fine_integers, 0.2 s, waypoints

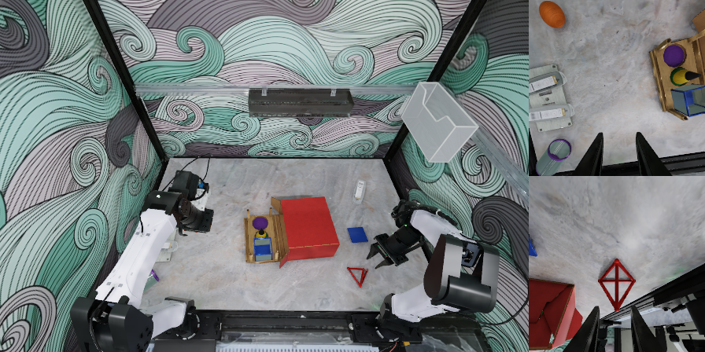R 183 -302 80, -17 38 -91, -91 -42 0, 32. L 259 270 201, 34 -5 -94, -14 -99 0, 34. Camera -122 68 884, 65 1 -76, 1 -100 0
18306,-30215,7989,-24143,15431,5240,3192,25859,27003,20093,30615,-2212,5398,3423

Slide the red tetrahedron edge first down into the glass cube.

17704,-29397,5657,-24174,15318,5260,3191,25800,27013,20111,30572,-2209,5356,3436
